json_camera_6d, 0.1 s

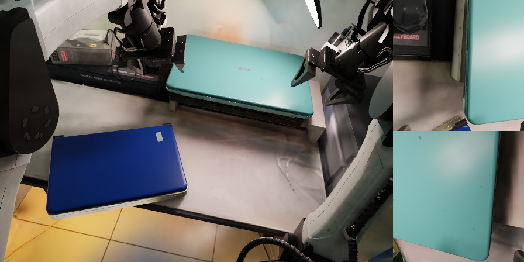R 260 -89 619, -40 42 81, 88 41 23, 93. L -80 -140 619, 18 36 92, 98 -2 -18, 93. Camera 538, 11 -65 -75
{"right": {"position": [0.260, -0.089, 0.619], "rotation": [0.234, -0.812, 0.534, 0.885, 0.406, 0.230], "gripper": 0.093}, "left": {"position": [-0.080, -0.140, 0.619], "rotation": [0.048, -0.932, 0.359, 0.983, -0.020, -0.183], "gripper": 0.093}}

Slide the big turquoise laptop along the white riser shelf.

{"right": {"position": [0.260, -0.089, 0.619], "rotation": [0.234, -0.813, 0.534, 0.885, 0.405, 0.230], "gripper": 0.094}, "left": {"position": [-0.054, -0.146, 0.626], "rotation": [0.042, -0.949, 0.312, 0.966, -0.041, -0.254], "gripper": 0.094}}
